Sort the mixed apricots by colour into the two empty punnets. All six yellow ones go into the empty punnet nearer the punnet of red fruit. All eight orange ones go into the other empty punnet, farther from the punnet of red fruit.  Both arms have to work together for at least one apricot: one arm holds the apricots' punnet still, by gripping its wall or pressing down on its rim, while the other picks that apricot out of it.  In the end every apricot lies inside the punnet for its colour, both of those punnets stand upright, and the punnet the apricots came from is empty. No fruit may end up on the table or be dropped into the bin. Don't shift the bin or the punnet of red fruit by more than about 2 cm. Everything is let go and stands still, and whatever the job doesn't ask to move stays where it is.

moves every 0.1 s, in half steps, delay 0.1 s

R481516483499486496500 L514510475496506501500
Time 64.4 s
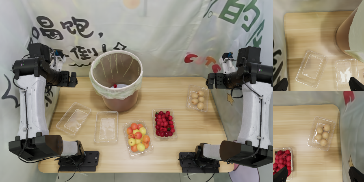C557 R593649359499589546600500501095 L420655359504590544600498494095

R463532466501472494500 L529520452494512501500
R448540451502460489460 L539530429490518502500
R439532449506452489460 L548528420490522502500
R436528453510450488460 L547528418490522502460
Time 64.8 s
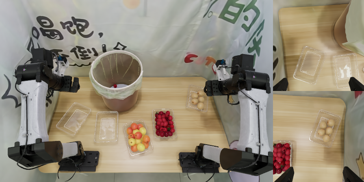C557 R589656353497590544599498512066 L424658353506591542599498489095

R437534457510450488478 L546532420486522503460
R437536457508448490487 L546536420484520503476
R439536457510450490500 L546538422485520505500
R441534458510450490500 L546540422485520505500
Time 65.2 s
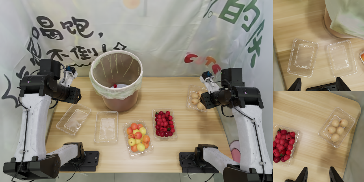C557 R578663344490589544593492536035 L432662342510592537597498476053

R438538455510450490500 L546538424485518505500
R443536456510452490500 L547538428485516505500
R445538456510454490500 L548540432483514505500
R447538457513456491500 L549542436483512507500
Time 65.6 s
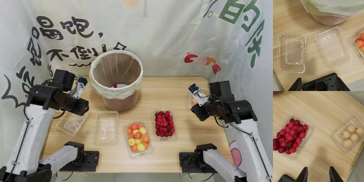C557 R568670336482588543580487559035 L442668331514594530592498461053

R447538457513456491500 L549544440483510507500
R449538459515458491500 L551544447483510509500
R450536461515460493500 L552544455486508511500
R450538463513462495500 L557542469488508511500
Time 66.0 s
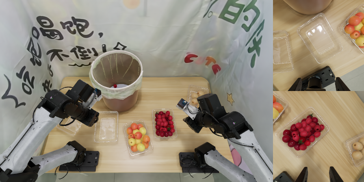C557 R558678327473587542559480578035 L452674321515597520585497448053

R450538463514466497500 L561542478490508510500
R448536463516466499500 L565544489490508510500
R448536463516468499500 L568544493492510510500
R449534467516470501500 L571542500492512510500
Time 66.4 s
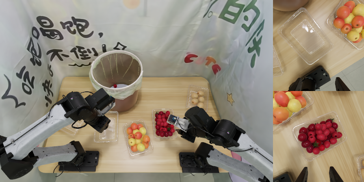C557 R549686318466586538535475590035 L463681316512599512579497439053

R447532467517470503500 L574540504494516509500
R445532468518470507500 L575536508494516509500
R441530469516468509500 L578530512493518507500
R439530467516468509500 L580524515495520505500
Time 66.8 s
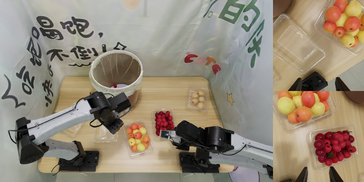C557 R540694309459585534513469594035 L475689317506600505573499432053

R436528465514468511500 L580526515494522503500
R436528463514466511500 L576526514493522505500
R441524469512470512500 L567522511493522505500
R446514476512474512500 L554516508495518505500
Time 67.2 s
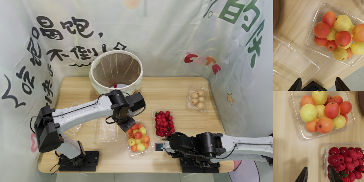C557 R533702302452583529494464593035 L487694321502600503567500425053

R451506481511476512500 L537510501494514503500
R458502484510480510500 L524506497494512503500
R464502484508482509500 L515504495494510503500
R470502483507484507500 L511502494497508505500
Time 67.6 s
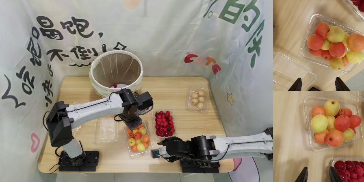C557 R527705298447581526485461591035 L494696323502600501562500422053

R475502486507486507500 L509502494497506505500
R477502488505486507500 L509502492497506505500
R480502490505488507500 L507504495495506505500
R484500493505490505500 L505502493495506505500
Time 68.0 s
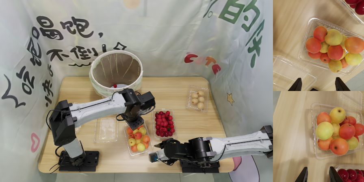C557 R524707296444579524480459589035 L496697323502600501560500420053

R486500490503490504500 L500502492497504505500
R486498490503490504500 L498500490497504505500
R488500490503492504500 L496500491
R492500491500494502500 L496500491
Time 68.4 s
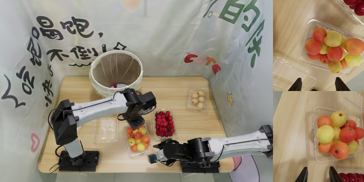C557 R523707296442578524478457587035 L497697323501600501560500420053

R495498493500494502500 L496500491
R495496495 L497498493
R495496495 L495500493
R497498494 L495500495
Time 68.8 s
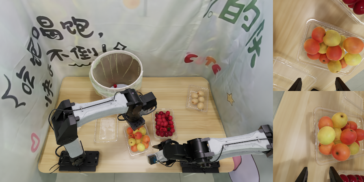C557 R522708295442578523477457587035 L497697323500600500559500419053

R497496496 L495500497
R497498496
hold
hold
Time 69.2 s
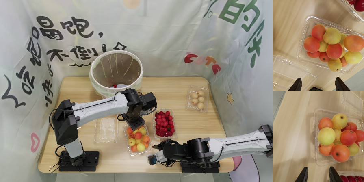C557 R522707295442578523476456587035 L496697322499600499558500419053

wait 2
R490518502500496500500 L513514483500506498500
R483532505500494500500 L521524470500512498500
R479540508500492500500 L525532463500514498500
R476532511 L520534468500512500500
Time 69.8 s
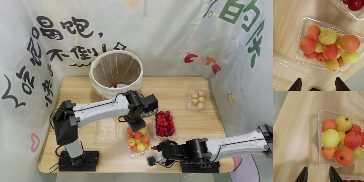C557 R521711295442579521472457586035 L498698319500600499555500416053

R469518508500496508500 L514532477500508500500
R467508508500498510500 L511526484
R471508508500500508500 L510522486500504500500
R475506509499500506500 L508520488
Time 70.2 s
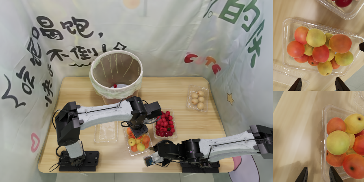C557 R518717295443580519470457585035 L501701315500600499549499413053

R480508510 L506520489500502500500
R483508509 L502516491
R485510509 L499514496
R489508508 L498512498
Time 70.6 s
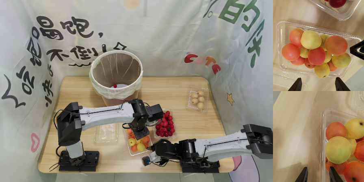C557 R515718296442579519470457585035 L502702314500600499547499412053

R493504507 L496512499
R495502507 L494512499
R499500506500504502495 L494512499
R502502508500504500495 L496508499
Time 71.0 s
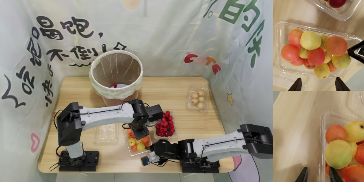C557 R514719296440578519470457585034 L502703313500600499547499412053

R503504507500504500494
R503502507500504500494
R503502507500504500494
R501502506500502500494
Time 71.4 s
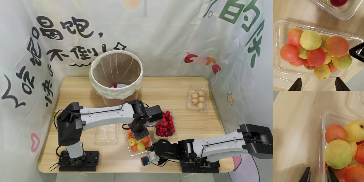C557 R514719296440578519470457585026 L502704313500600499548499412053

R503502504500502498494
R502502502500500498494
R504504499502500498494
R504504499500500498494
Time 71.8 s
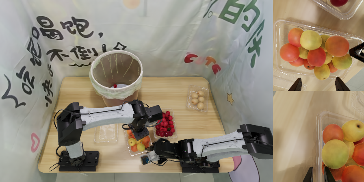C557 R514718297440577520472456585018 L502704313500600499548499412053

R506504497499500496494
R506506497499500496495
R506506497499498496495
R506506499499500496495
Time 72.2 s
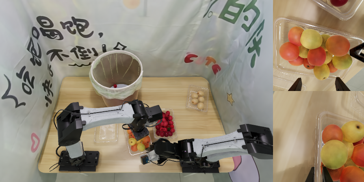C557 R513718297439577520472456585013 L502704313500600499548499412053

R506506499499500496507
R506506497
R506506499
R506506499
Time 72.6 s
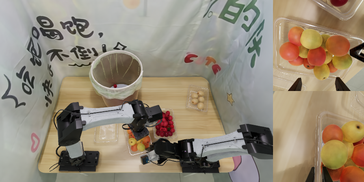C557 R513718297439577520472456585013 L502704313500600499548499412053

R504504499
R504504499
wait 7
L499526504
L500552508
L502574508
L510582510
L518560511
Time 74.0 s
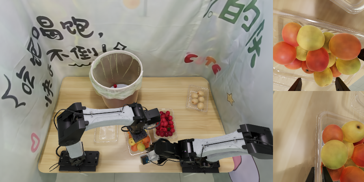C557 R513718297440577520472456585013 L499711313497600498548500412053

L521536512503502495500
L521522512503502493500
L516526509
L510526508500502498495
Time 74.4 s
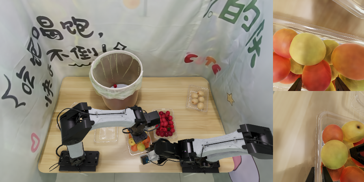C557 R513718297440577520472456585013 L501717313499600499548499412053

L507520507500500500495
L507514507500500500492
L505510505500500500492
L503510506500500500492
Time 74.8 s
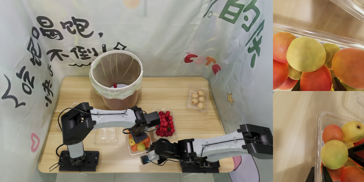C557 R513718297440577520472456585013 L501718313499600499548499412044

L503510506500500500492
L503510506500500500492
L501508504500500500492
L498508502500500502492
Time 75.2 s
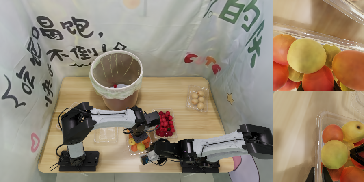C557 R513718297440577520472456585013 L502719314500600499548499412033

L498508500498502502492
L498508500498502502495
L498508500498500502495
L502494502500500502506
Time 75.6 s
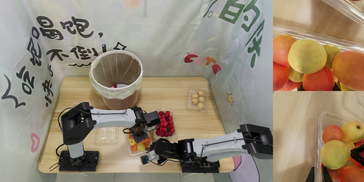C557 R513718297440577520472456585013 L502719314501600499548499412033

L505480503
L499446504
L495412505
L466394503
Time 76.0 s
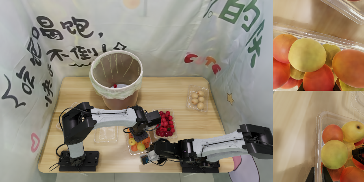C557 R513718297440577520472456585013 L502716314499600498548499412033

L433390499
L407402495
L401420493
L397450491497502505500
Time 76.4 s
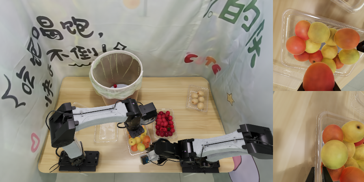C557 R513718297440577520472456585013 L495702315502600500549499413033

L395466494497504507500
L397480495
L402486499
L402492501
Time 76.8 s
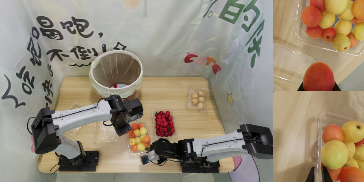C557 R513718297440577520472456585013 L480698315500600498549499413033

L405494504
L407496506
L408496508502506498500
L408498508502508500500
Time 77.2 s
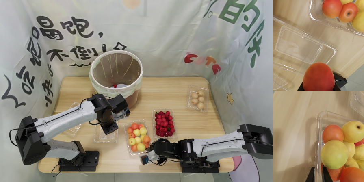C557 R513718297440577520472456585013 L465699317500600498551499414033

L410498509502510500500
L412500511500512500500
L413502513500512500500
L415502514500514500500
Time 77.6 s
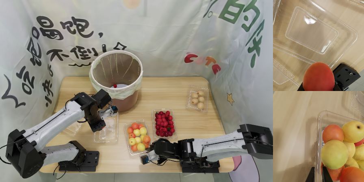C557 R513718297440577520472456585013 L450700321500600498553499415033

L418502516502516500500
L418500520502516500500
L421502521502518500500
L424502527504518501500
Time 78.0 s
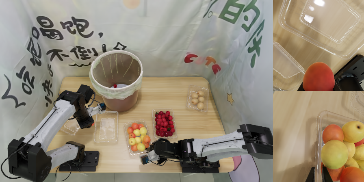C557 R513718297440577520472456585013 L436701325500600498555498416033

L424504531502518502500
L425504535504518501500
L430500538506516501500
L450492536508516500500
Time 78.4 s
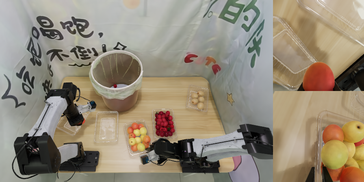C557 R513718297440577520472456585013 L423704328501600495554495416033

L458488537511516502500
L463488532509512502500
L463490528508508500500
L466488527506506501500
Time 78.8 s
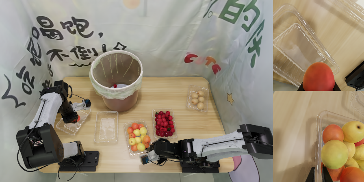C557 R513718297440577520472456585013 L416705332501600496550496414033

L474486523507506503500
L479486520507506503500
L481486516507504503500
L478486514506502501500
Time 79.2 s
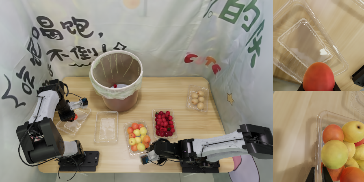C557 R513718297440577520472456585013 L412705334501600496549496413033

L478486514506502501500
L480486514506502501500
L486486513506504501500
L492486510506502501500
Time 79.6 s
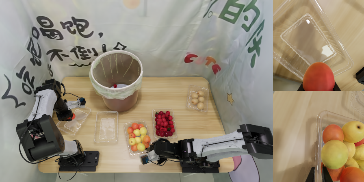C557 R513718297440577520472456585013 L409706335501600496549496413033

L496486509506502501500
L498484509
L500484508
L499484506
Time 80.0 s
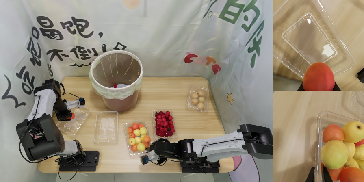C557 R513718297440577520472456585013 L408706336501600497548497412033

L499486504
L500490502
L502494500
L504496497
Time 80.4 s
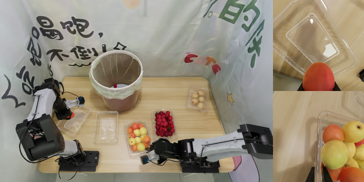C557 R513718297440577520472456585013 L407705337500600498548498412033

L504496497
L504498497
hold
hold
